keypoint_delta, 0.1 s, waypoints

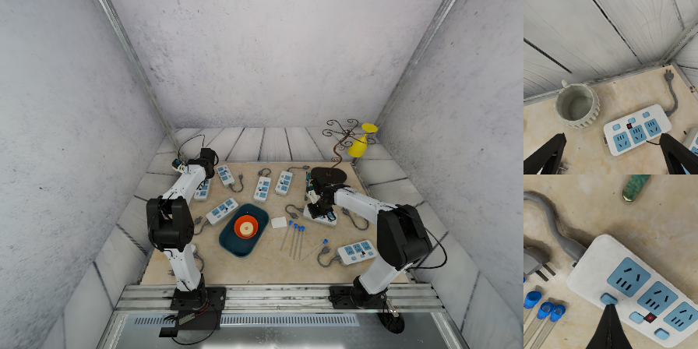R 263 749 391, -3 99 16, 95 -2 30, 0. L -357 621 502, -71 65 28, 32 -7 95, 95. Camera 801, 0 75 66, 100 0 0

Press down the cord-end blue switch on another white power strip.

R499520504504502489504502489 L500500499498499497501501506
